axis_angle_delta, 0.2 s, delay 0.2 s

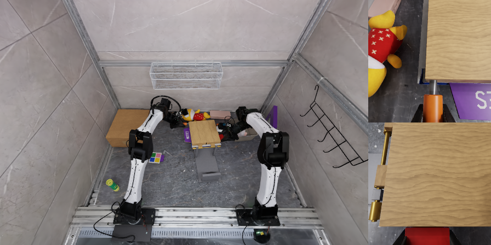R 410 -173 119, -5 65 -76, 99 11 2, 40. L 511 69 120, 11 -72 -68, -99 -12 -3, 18. Camera -122 54 892, 65 1 -76, 1 -100 0

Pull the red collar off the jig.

right position: 0.2 1.3 -0.2; rotation: 0.79 0.16 0.60 2.4; gripper: 0.0
left position: -0.7 1.7 0.0; rotation: 0.68 0.61 0.41 3.8; gripper: 0.0
